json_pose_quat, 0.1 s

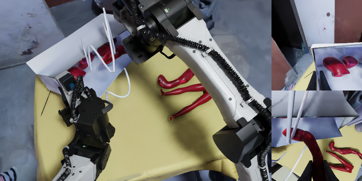R 416 -20 273, 36 28 -89, 48 -87 -8, 20. L 387 200 223, 85 52 -10, 50 -85 -16, 6. Camera 9 -10 861, 45 3 -89, -19 -97 -12
{"right": {"position": [0.416, -0.020, 0.273], "rotation": [0.093, -0.944, -0.233, -0.216], "gripper": 0.020}, "left": {"position": [0.387, 0.200, 0.223], "rotation": [0.232, -0.728, -0.145, -0.628], "gripper": 0.006}}

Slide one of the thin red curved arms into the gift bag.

{"right": {"position": [0.426, 0.001, 0.244], "rotation": [0.119, -0.938, -0.265, -0.189], "gripper": 0.012}, "left": {"rotation": [0.233, -0.728, -0.145, -0.628], "gripper": 0.000}}
